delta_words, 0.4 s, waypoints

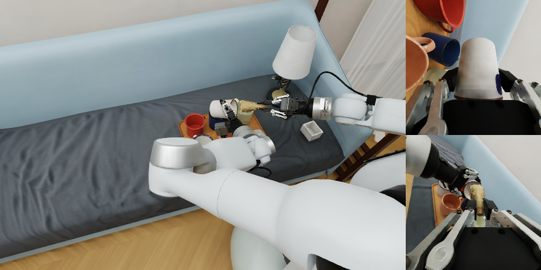R 209 717 599, -87 36 34, 11 -54 84, 18. L 83 789 652, -29 32 90, -32 -92 23, 75. Camera 974, 0 84 55, 100 0 0

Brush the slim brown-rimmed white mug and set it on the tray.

R down 1 tipaway 0 close 18 L right 1 up 8 away 5 tipaway 1 close 41
